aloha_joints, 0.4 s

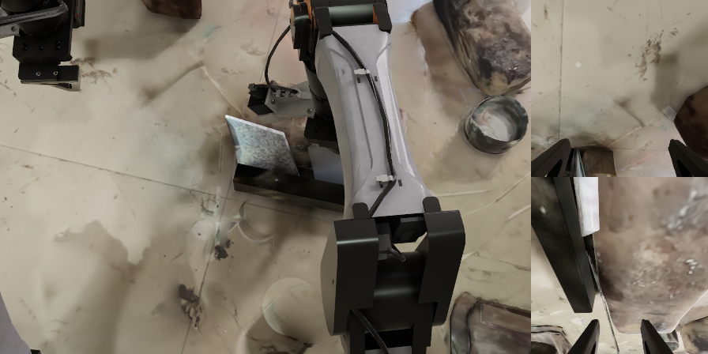R joints 20 133 128 -86 12 -71, 429 -89 105, 3 -20 -98, 100 2 3, 38. L joints 10 122 122 -83 2 -96, 431 282 163, 13 0 -99, 96 26 13, 92. Camera 97 -65 755, 35 9 -93, 25 -97 0
[0.176, 2.121, 2.137, -1.449, 0.035, -1.668, 1.00, 0.351, 2.327, 2.238, -1.508, 0.210, -1.246, 0.41]

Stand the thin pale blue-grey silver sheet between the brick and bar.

[0.176, 2.121, 2.137, -1.449, 0.035, -1.668, 1.00, 0.393, 1.946, 1.873, -1.288, 0.317, -1.202, 0.77]
